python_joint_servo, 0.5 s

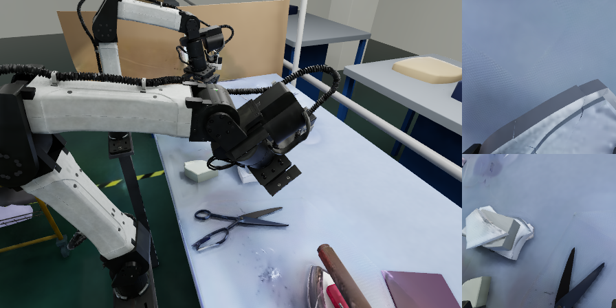R joints -9 70 61 -45 -35 -5, 319 -252 215, 56 49 -66, 28 -87 -41, 94. L joints 1 94 79 -65 -5 -31, 330 319 135, 16 10 -98, 54 -84 0, 80. Camera 81 -664 570, 28 76 -59, 94 -34 0
right.servo_j([-0.153, 1.228, 1.066, -0.781, -0.610, -0.090])
right.gripper.move(0.094)
left.servo_j([0.014, 1.646, 1.375, -1.142, -0.094, -0.550])
left.gripper.move(0.080)

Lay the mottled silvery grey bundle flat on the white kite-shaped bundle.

left.servo_j([-0.299, 1.803, 1.673, -1.352, -0.027, -0.217])
left.gripper.move(0.076)
